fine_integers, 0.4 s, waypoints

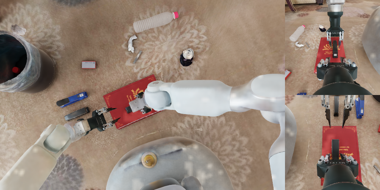R 361 -21 73, -2 26 -97, 100 8 0, 45. L 355 85 129, 6 -70 -71, -100 -8 0, 45. Camera 333 -23 1120, 7 -3 -100, -31 -95 1
36106,-2133,7329,-19970,-21599,-2638,4549,35506,8545,12860,18421,-17019,7640,4451

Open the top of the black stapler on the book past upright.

35861,1148,9565,-19923,-21583,-2681,4612,35596,3821,8177,18411,-17010,7533,4568
